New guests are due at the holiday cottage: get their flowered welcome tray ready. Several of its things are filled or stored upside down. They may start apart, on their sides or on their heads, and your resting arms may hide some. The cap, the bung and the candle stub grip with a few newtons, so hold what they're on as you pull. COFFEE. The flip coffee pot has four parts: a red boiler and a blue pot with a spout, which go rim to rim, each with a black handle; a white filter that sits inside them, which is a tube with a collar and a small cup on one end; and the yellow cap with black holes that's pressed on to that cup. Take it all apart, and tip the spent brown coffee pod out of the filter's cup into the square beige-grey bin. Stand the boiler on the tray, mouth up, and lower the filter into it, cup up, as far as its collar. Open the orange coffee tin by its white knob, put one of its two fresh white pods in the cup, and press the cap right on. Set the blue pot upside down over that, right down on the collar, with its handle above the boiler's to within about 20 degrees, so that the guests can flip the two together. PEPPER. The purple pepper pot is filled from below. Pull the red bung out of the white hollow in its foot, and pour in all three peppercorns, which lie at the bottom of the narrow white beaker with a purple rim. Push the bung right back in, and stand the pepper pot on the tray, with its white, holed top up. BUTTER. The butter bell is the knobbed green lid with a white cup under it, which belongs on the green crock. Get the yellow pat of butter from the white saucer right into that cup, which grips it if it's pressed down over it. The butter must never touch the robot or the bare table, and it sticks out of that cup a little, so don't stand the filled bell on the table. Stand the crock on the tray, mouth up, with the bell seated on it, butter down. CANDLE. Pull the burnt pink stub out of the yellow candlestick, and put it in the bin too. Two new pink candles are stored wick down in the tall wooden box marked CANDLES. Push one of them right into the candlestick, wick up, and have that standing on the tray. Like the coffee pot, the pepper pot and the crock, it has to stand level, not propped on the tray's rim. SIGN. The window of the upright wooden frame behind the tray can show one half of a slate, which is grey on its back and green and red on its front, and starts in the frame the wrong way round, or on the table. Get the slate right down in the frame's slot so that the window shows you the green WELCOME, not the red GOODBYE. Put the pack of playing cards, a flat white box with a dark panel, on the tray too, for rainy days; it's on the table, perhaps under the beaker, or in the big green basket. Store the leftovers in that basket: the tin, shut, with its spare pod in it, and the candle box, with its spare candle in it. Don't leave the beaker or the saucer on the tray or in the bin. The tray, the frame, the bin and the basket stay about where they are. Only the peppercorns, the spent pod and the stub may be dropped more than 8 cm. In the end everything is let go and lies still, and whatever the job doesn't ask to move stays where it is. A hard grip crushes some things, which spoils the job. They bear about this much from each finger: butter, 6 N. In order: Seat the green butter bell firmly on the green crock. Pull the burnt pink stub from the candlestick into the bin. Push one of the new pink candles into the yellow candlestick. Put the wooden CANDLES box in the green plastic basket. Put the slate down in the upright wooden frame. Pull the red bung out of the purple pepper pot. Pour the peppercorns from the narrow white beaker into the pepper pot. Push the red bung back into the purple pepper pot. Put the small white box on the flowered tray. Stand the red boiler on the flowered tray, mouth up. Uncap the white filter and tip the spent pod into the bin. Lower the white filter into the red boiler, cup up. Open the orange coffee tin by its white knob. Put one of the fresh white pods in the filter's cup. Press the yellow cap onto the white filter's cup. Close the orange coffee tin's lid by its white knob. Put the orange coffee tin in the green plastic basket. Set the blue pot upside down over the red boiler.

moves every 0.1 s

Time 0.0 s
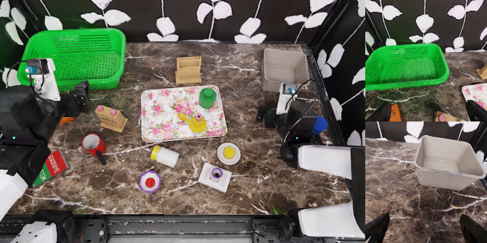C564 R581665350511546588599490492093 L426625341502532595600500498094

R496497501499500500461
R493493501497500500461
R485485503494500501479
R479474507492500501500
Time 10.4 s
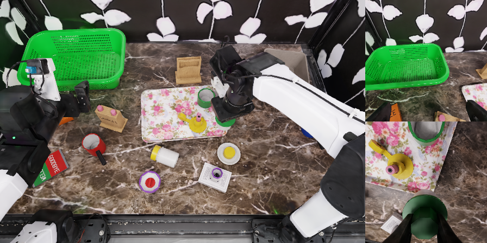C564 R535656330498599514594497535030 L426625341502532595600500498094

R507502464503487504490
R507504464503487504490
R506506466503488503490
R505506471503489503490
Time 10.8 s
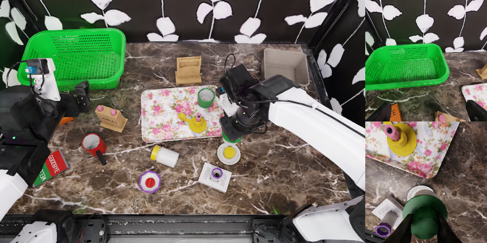C564 R540658318496599514590497544030 L426625341502532595600500498094

R503506477503490503490
R500504486502493503490
R498505490502494503490
R497507492502495504490
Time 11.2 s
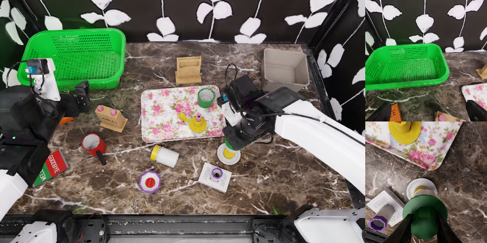C564 R541661314495599515587497549030 L426625341502532595600500498094

R498509490502496503490
R498507491502496503490
R496504494502496504490
R496504496502497503490
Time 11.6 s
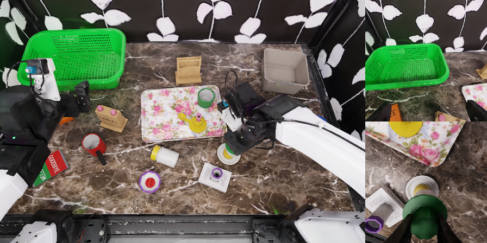C564 R542663312495599514586497550030 L426625341502532595600500498094

R495505497502497503490
R496507497501498503490
R496507497501498503490
R496505497501498503490
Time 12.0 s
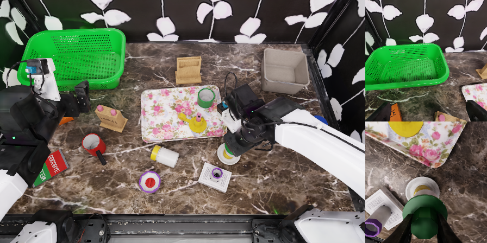C564 R542665312494599515586497550030 L426625341502532595600500498094

R496503497501498503490
R497502497501498502490
R497502496500498502490
R497502496
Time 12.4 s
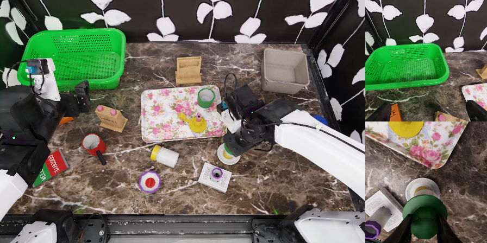C564 R541666312494599515586498551030 L426625341502532595600500498094

R497501496
R497499498
R498498499
R499498500
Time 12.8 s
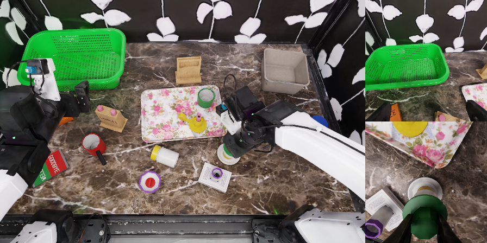C564 R541666311492598515586499552030 L426625341502532595600500498094

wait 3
R500501500
R499502500
R499503501
R499504502
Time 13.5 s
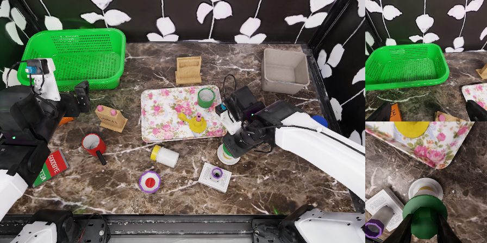C564 R540666311491598516585499552030 L426625341502532595600500498094

R499505502
R500506501
R500507500
R500508500
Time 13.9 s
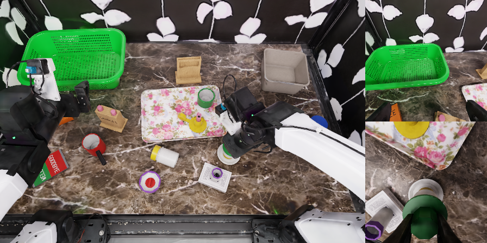C564 R540666311491598516585499552030 L426625341502532595600500498094

R500507501
R500508501
R500508501
R501509501
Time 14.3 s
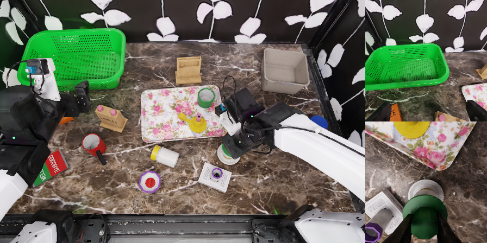C564 R540667311491598517585499552030 L426625341502532595600500498094

R501510501
R501511500
R502513501499501500490
R502514502
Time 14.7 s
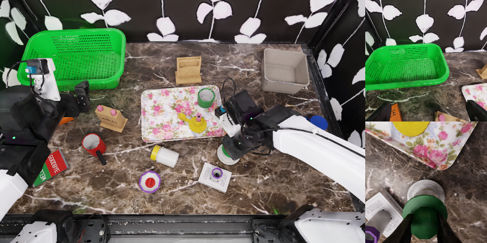C564 R540669311491598517585499552030 L426625341502532595600500498094

R502514502
R501512503
R502511501
R504512499497501498490
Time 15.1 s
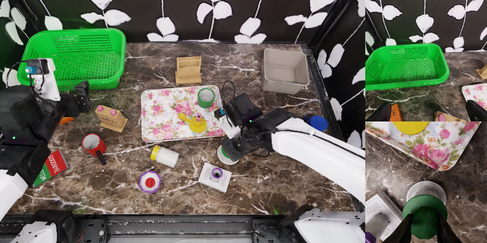C564 R540671311490598517585499553030 L426625341502532595600500498094

R504511498497501498490
R505511496496501498490
R506512494495501497490
R507511494495501497490
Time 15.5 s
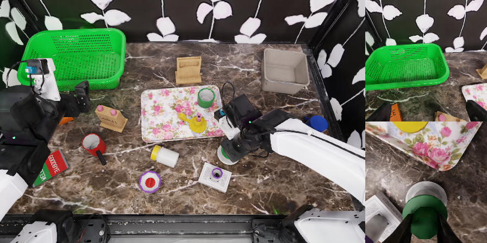C564 R540673311490598517585499553030 L426625341502532595600500498094

R506510494495501497490
R506509495495501497490
R506509494495501497490
R506509495495501497490
R506509495495501497490
R505509495496501498490
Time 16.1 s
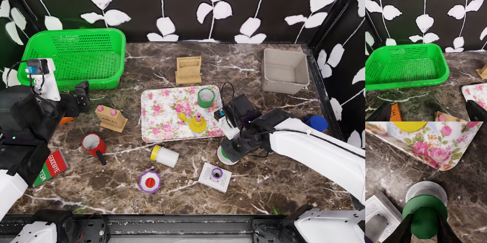C564 R540673311491598516585499553030 L426625341502532595600500498094

R505509495496501498490
R505509495496501498490
R505509495496501498490
R505509495496501498490
R505509495496501498490
R505509495496501498490
R505509495497501498490
R505509495497501498490
R502501497498501499490
R500493499500500500490
R500486499
R500480500
R500470501
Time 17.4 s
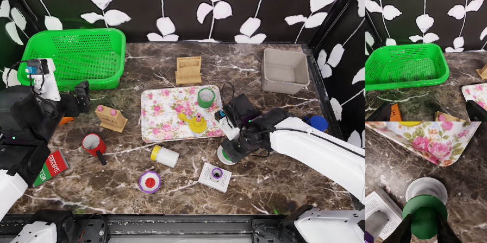C564 R541672309492599513585500553030 L426625341502532595600500498094

R498461504
R498467505504501502490
R499476504503501502490
R501487501
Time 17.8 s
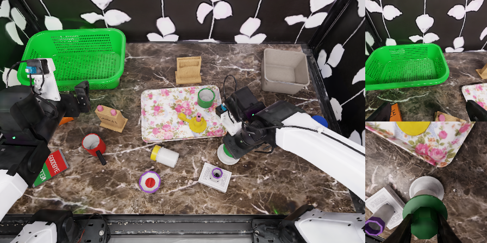C564 R541666310492599514585500553030 L426625341502532595600500498094

R500489503
R498489505503500501490
R497488506503500502490
R497489506503500502490
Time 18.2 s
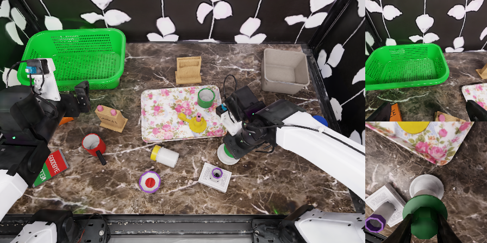C564 R541664310492599514585500553030 L426625341502532595600500498094

R498492505503501501490
R499496502
hold
hold
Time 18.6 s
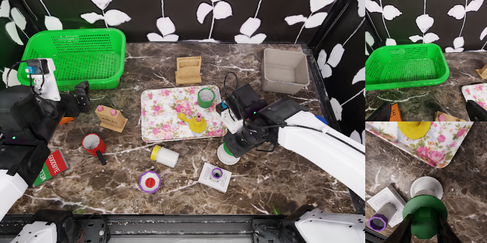C564 R540663311491598516585500553030 L426625341502532595600500498094

hold
hold
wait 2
R501496510
R501492519
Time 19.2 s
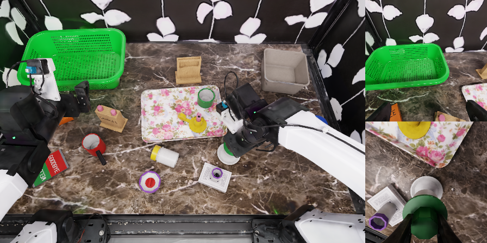C564 R540662312490598516585500552030 L426625341502532595600500498094

R497491530
R494496535
R491501535497497499490
R490501534497497499490
